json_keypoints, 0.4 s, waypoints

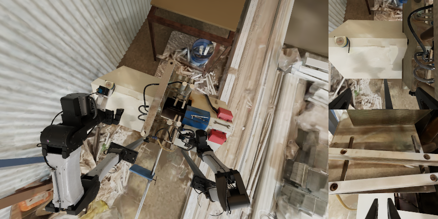R 249 -33 -41, 0 76 -65, 100 -1 -2, 15. L 276 358 303, 48 1 -88, 3 -100 0, 95. Camera 287 102 834, 12 5 -99, 35 -94 0
{"right": {"points": [249.1, -124.1, 37.4, 231.5, -32.6, -40.2, 266.2, -33.1, -40.9]}, "left": {"points": [219.0, 357.5, 408.4, 277.6, 301.2, 303.1, 274.5, 415.8, 302.6]}}

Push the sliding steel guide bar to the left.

{"right": {"points": [251.1, -108.2, 35.5, 234.9, -15.6, -41.0, 269.1, -16.2, -41.3]}, "left": {"points": [218.9, 357.5, 408.5, 277.5, 301.2, 303.2, 274.4, 415.7, 302.6]}}
